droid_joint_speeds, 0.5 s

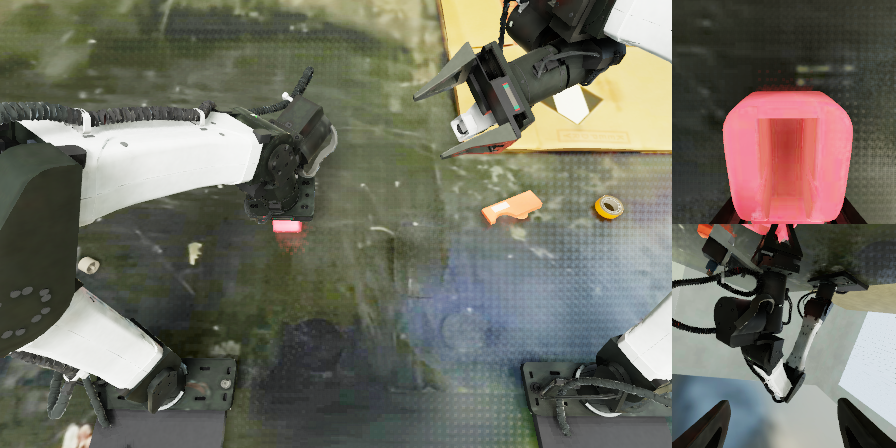R joints 17 109 96 -84 -73 63, 280 -56 255, -31 90 -30, -85 -40 -33, 75. L joints -34 97 57 -40 -8 -33, 275 152 38, 22 2 -98, 0 -100 -2, 51. Camera -30 61 595, 45 1 -89, 1 -100 0

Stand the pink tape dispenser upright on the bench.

[0.00, -0.01, 0.00, 0.01, 0.00, 0.00, 0.19, 0.01, 0.03, -0.04, 0.07, 0.02, 0.00, 0.07]
